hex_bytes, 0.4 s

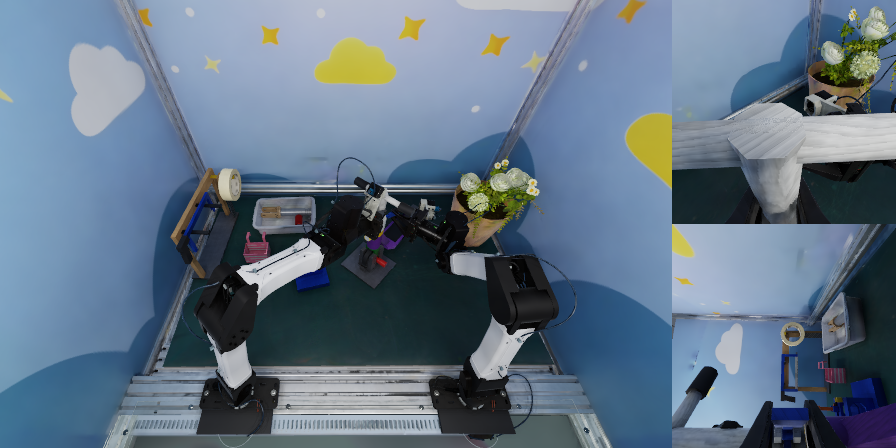R 189 645 595, -80 -1 60, 0 100 1, 20. L 129 585 552, 64 26 72, 75 1 -67, 24. Camera 870, 0 76 65, 100 0 0

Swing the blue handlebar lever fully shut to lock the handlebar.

77E7F7763801B4580DD707FD8257F78008007FFFFF
